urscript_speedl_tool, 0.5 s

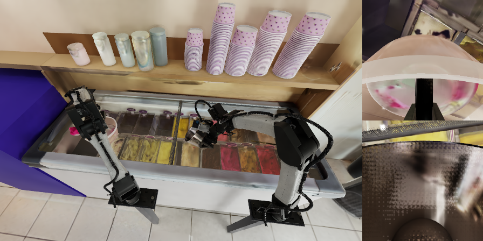R 115 696 456, -50 86 8, 24 5 97, 88. L -473 706 550, 2 100 -7, 94 0 35, 16. Camera 783, 0 76 65, 100 0 0

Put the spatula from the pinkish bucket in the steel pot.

speedl(in_tool([-0.006, 0.014, 0.006, 0.07, 0.67, -0.04]), a=5) # right
rq_move(66) # right
speedl(in_tool([-0.046, 0.062, -0.085, 0.01, 0.30, -0.08]), a=5) # left
rq_move(255) # left
